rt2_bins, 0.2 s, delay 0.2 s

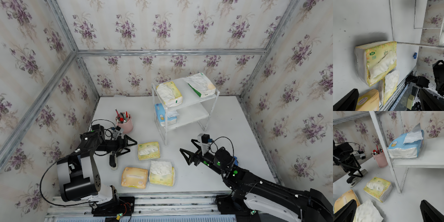R 218 -61 194, 68 72 -16, 66 -69 -29, 92. L 259 235 110, 23 -80 -56, 6 -56 83, 86. Camera -126 58 874, 64 -2 -77, -2 -100 1

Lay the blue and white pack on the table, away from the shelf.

0 131 129 126 145 146 115 3 128 140 141 128 128 156 20
